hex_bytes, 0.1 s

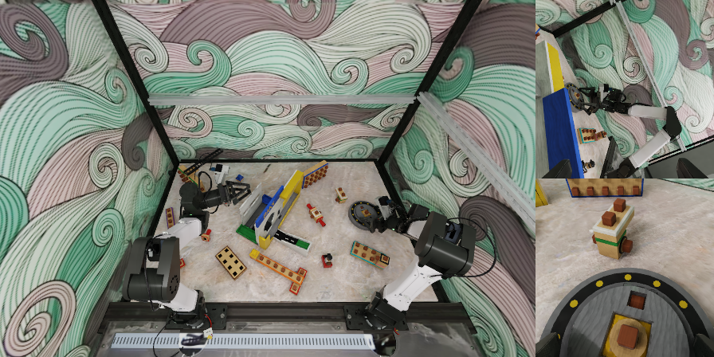R 444 831 499, -51 48 72, 82 1 57, 95. L -79 596 456, 96 -7 26, 5 -91 -42, 74. Camera 876, -1 76 65, 100 1 0

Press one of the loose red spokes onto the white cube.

82F8017A780080C7F700086C7CF7E185386378735F
